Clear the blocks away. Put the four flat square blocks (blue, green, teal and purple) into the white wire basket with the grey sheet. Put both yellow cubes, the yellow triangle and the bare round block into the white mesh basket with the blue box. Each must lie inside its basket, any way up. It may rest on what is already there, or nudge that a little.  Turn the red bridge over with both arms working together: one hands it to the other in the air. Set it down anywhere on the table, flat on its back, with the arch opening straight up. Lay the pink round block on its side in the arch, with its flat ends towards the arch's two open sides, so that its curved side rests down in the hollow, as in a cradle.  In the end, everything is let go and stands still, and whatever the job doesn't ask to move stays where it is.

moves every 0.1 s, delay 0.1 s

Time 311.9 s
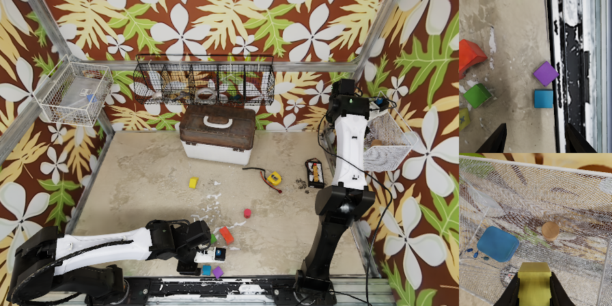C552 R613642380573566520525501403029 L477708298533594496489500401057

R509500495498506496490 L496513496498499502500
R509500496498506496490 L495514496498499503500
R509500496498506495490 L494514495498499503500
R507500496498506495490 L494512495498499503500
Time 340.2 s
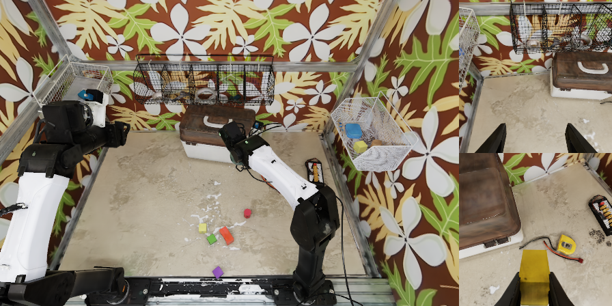C552 R525670385532572562588502453028 L419624375515551585599498484058

R521479496 L517531484492505505500
R524478497500501501490 L523539479490507506500
R520478497 L516531485492505505500
R519476497502501502490 L515530485492504505500
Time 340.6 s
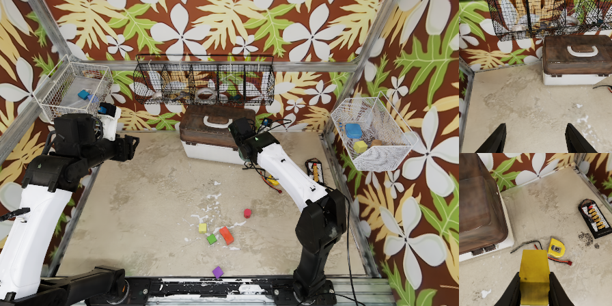C552 R532667385534573560587500451028 L426630367519556581597500476058

R519473498503500502490 L517532484491505506500
R523470499503501502490 L522538479490506506500
R519472500503500502490 L516532484491504505500
R519471499503500502490 L514532484491503505500
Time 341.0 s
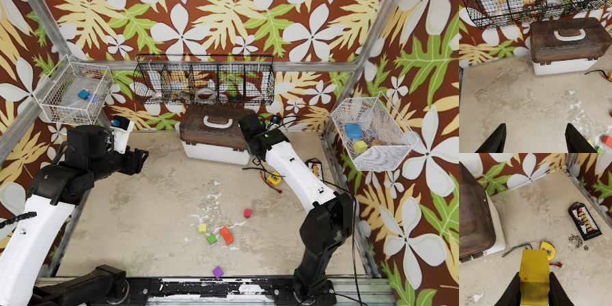C552 R539663384536573558586499448028 L433636360524560576595503468058

R519472498503500502490 L516533483491503505500
R523471498503501502490 L521539478489505506500
R518473498504500502490 L515533484491503505500
R518472498504500502490 L513532484491502506500
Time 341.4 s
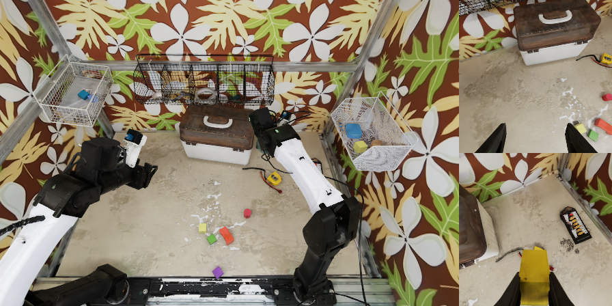C552 R547659384538573557584498447028 L440643352528565571592504460058

R519472498503500502490 L516533482491502506500
R524470499503501502490 L521537477490504507500
R518474499504500502490 L514532483491502506500
R517475498503500502490 L512532484491501506500
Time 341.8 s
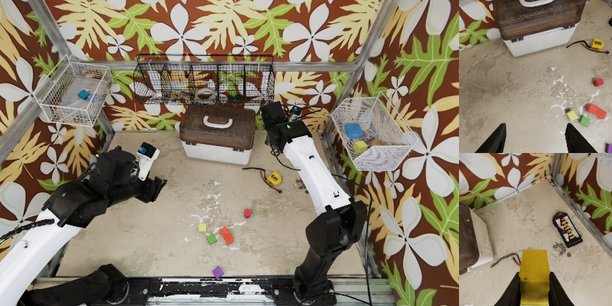C552 R554654384539573556583498444028 L447649344531570565588505453058

R518474497503499501490 L514533482491501507500
R523471498504500501490 L519538476490503508500
R518475498504500501490 L513532482492502507500
R517475498503500502490 L512533483492501508500
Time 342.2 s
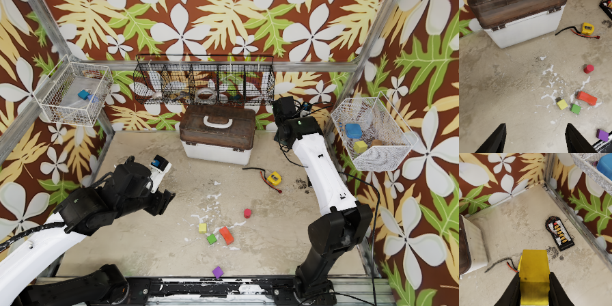C552 R561651384541573555582497443028 L453656336533574558584505446058

R518473498503499502490 L514533481492501508500
R523471499504500502490 L519537476491503509500
R518479499 L513534483492501508500
R516482499502499501490 L512536484492500509500
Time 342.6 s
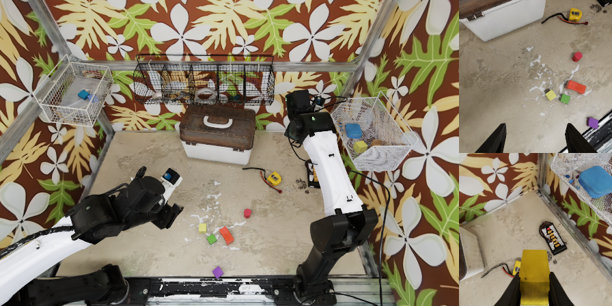C552 R568645383542572555581499441028 L459661328535578552580504440058

R516481500501499501490 L514537482492501510500
R522478502 L519540477491504511500
R517483503 L514535483493502510500
R517491505 L512535483493501510500
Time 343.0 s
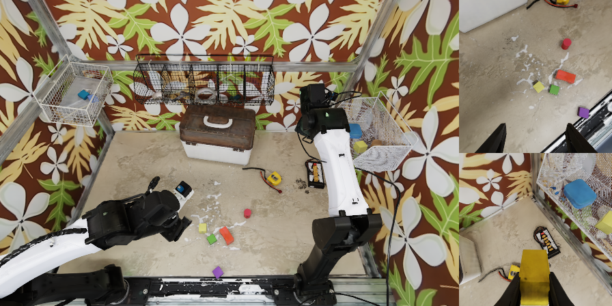C552 R576638382543571555580499439028 L465668321535582545576503435058

R518495507 L515535481494502509500
R523492510 L520539476493504510500
R517492508 L514535483494502509500
R516493510501496500490 L515534483495502508500
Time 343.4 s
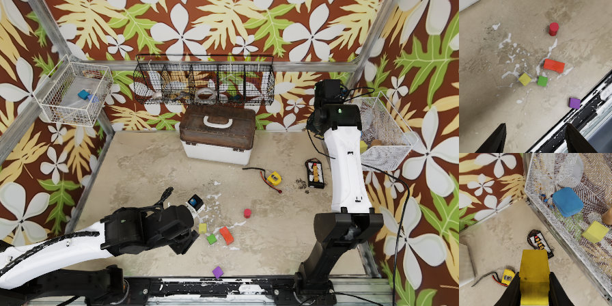C552 R584637382543572554579498439028 L471675313534586538571503430058

R517495512500494501490 L517534480494502508500
R523496515501494501490 L522539474493505509500
R518497513501495501490 L516534480494503509500
R515499514501493501490 L515535481494503508500
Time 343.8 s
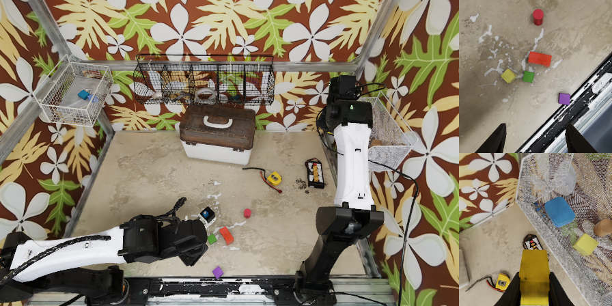C552 R591636384542573553580497440028 L477681307532589532567502426058

R515499518502492501490 L515537478494503508500
R520500521502491502490 L519543473493505509500
R517499518502493502490 L513539479494504509500
R513499518503492501490 L509542483495503508500
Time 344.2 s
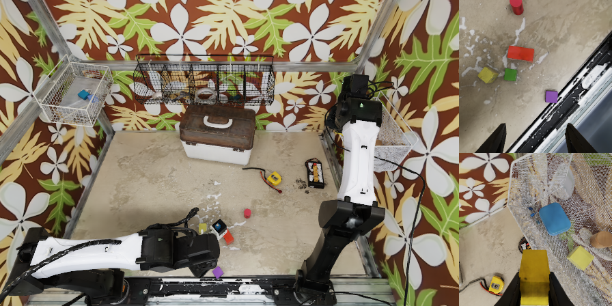C552 R598637387540575553582497443028 L484688300531591526563501422058

R509501516502491501490 L507545486496502507500
R509500517503491501490 L507549484496502508500
R511500517503493501490 L506547486496502508500
R508499516503494501490 L503541491497501506500
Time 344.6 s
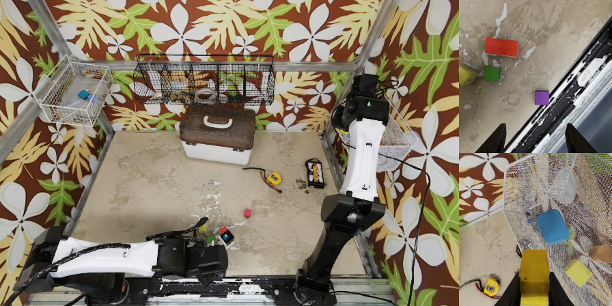C552 R603639389536576554585497448028 L487697295530593522560500420058

R504497514504494501490 L499536494498500505500
R502496511504495501490 L496534496498500506500
R501495510504496501490 L495533496498500506500
R502496510504496501490 L494531496499500507500
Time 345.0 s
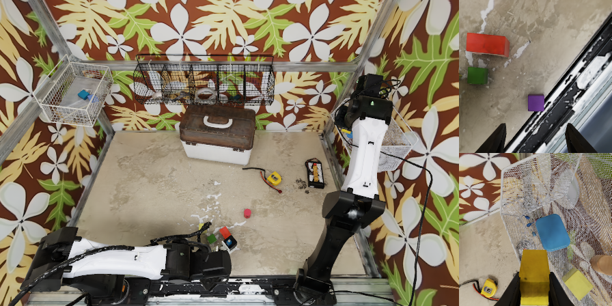C552 R605640391534576555587498451028 L489703294531593521560498420058

R502496510504497501490 L493530497499500507500
R502496510503497501490 L493528497499500507500
R502496510503497501490 L492529497499500508500
R502497510503497501490 L491529497499500508500
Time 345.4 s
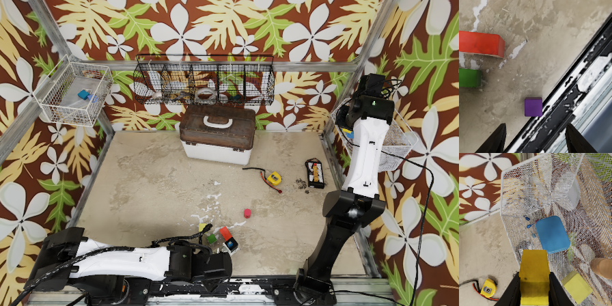C552 R606640392533576556588498452028 L490706293532593520559497420058

R501498507503498501490 L490527497499500508500
R500497506503498501490 L489524497499500508500
R500497507503498501490 L489521497499500508500
R500497507503498501490 L489520497499500508500
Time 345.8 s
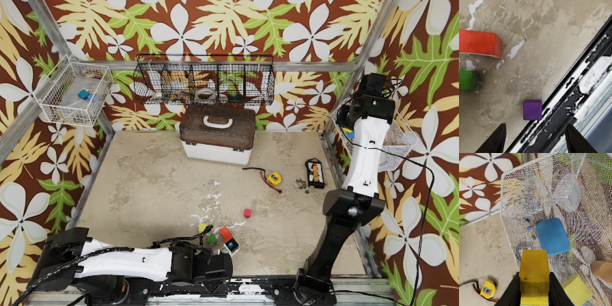C552 R606640392532576556588498453028 L491708293532593520559497420058

R500497507503499501490 L488521497499500509500
R500496506503499500490 L488521497499500509500
R500496505 L488518498499500508500
R500496504 L491511499499500505500
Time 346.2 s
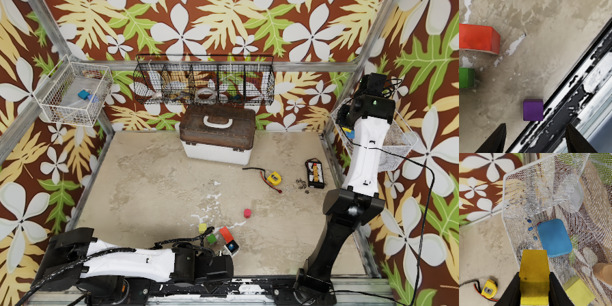C552 R606641393531576557589499453028 L490712293528594520559499419058

R501497503 L495504499
R501498502 L497501500
R501498501 L497501500
L498501500
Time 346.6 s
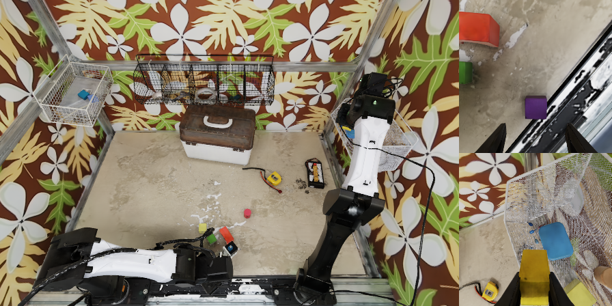C552 R606640394531575559589500454028 L488713293526595519559500419058

hold
hold
hold
R507506502 L502506502
R514512504499500501490 L503513503500499500500
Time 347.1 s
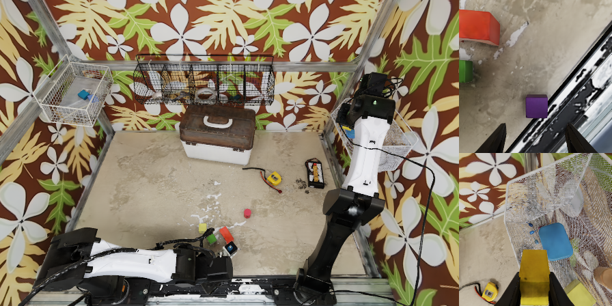C552 R606640394531575559589500454028 L488713292525595519559501419058

R519517507 L505518504
R519520508 L508517504
R513519509498499501490 L511511504501499497500
R509517508498499501490 L512507505501499496500
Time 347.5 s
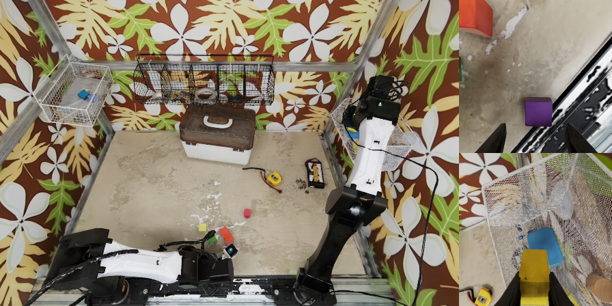C552 R613643394532575558588500452028 L487719292522596519559503419058

R507514508 L511505505501499496500
R507510506499499501490 L509505505501499497500
R507509505 L507504505501499497500
R505509504 L506503505501499497500
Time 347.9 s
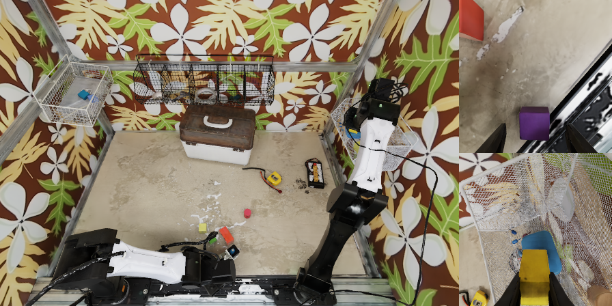C552 R616646396531576557588500453028 L489722293523596519559502419058

R504508503 L506502505501499497500
R504505503 L506503505
R505506504 L506504505
R505507503 L505503505
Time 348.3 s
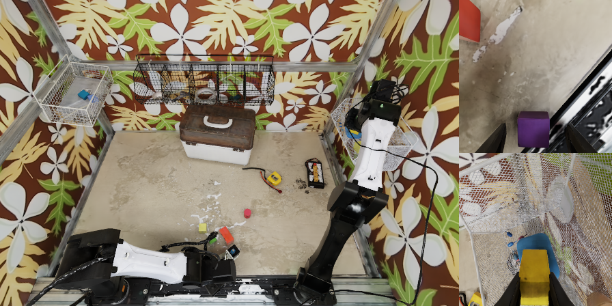C552 R618648397531576557588500453028 L489723293523595519560501420058

R502508503 L505501505
R500507502 L504499505
R499507502 L504499504
R499507501 L504499504
